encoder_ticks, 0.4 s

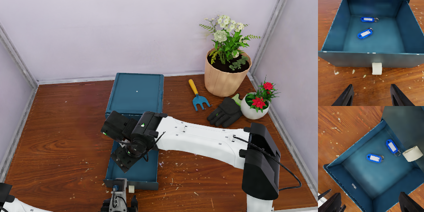R joints 64 106 94 -56 9 19, 226 69 142, 29 24 -92, 67 -74 2, 76. L joints -95 79 33 -36 -53 -85, 116 91 53, 79 -15 -60, -14 -99 6, 56. Camera -115 4 776, 65 -6 -76, -9 -100 0
2774,3258,3119,1415,2146,2260,76,965,2951,2421,1633,1440,1076,56

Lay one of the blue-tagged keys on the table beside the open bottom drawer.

2773,3217,3130,1426,2169,2266,75,985,2994,2439,1665,1403,1134,56
